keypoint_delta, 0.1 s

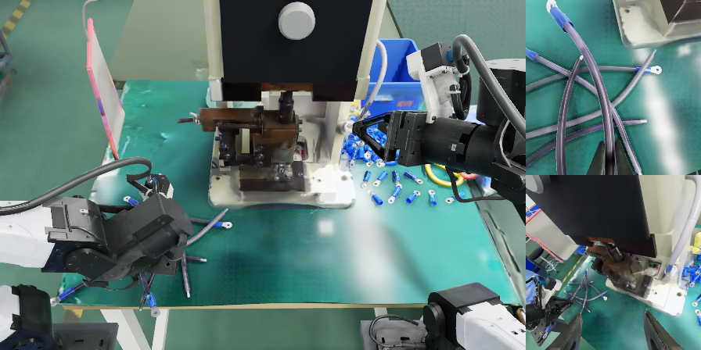R 161 409 459, -63 38 67, 77 39 50, 55. L -152 637 412, 16 77 61, 98 -7 -18, 7. Camera 708, 1 74 67, 100 -2 0

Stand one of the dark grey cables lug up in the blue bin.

R491509492490480487472483493 L503487473539476504555480507
